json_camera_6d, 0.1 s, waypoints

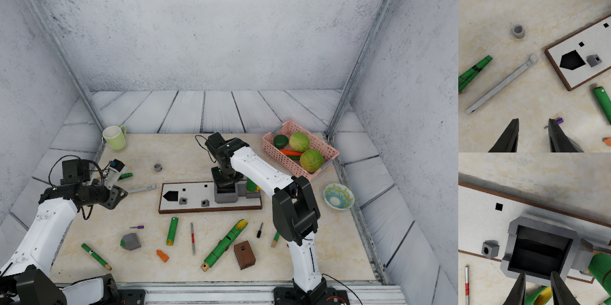R -13 111 897, -7 46 89, 95 -23 20, 26. L -374 138 820, 23 10 97, 90 36 -25, 33. Camera 881, 0 -65 -76
{"right": {"position": [-0.013, 0.111, 0.897], "rotation": [-0.298, -0.857, 0.420, 0.952, -0.233, 0.201], "gripper": 0.026}, "left": {"position": [-0.374, 0.138, 0.820], "rotation": [0.376, -0.926, 0.009, 0.899, 0.363, -0.247], "gripper": 0.033}}

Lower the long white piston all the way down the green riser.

{"right": {"position": [0.005, 0.103, 0.848], "rotation": [-0.372, -0.865, 0.338, 0.922, -0.303, 0.240], "gripper": 0.027}, "left": {"position": [-0.381, 0.138, 0.835], "rotation": [0.511, -0.858, 0.053, 0.838, 0.484, -0.252], "gripper": 0.032}}
